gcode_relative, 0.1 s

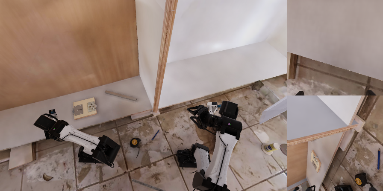R 166 -241 292, 56 56 -61, -43 -43 -79, 60. L 85 517 165, 25 54 -80, 51 -78 -36, 66. Camera -184 4 992, 54 1 -84, 4 -100 1

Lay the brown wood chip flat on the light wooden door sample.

T2 G91 G1 X-7.1 Y2.5 Z-2.1 A-1.5 B-0.9 C3.9 S67.4
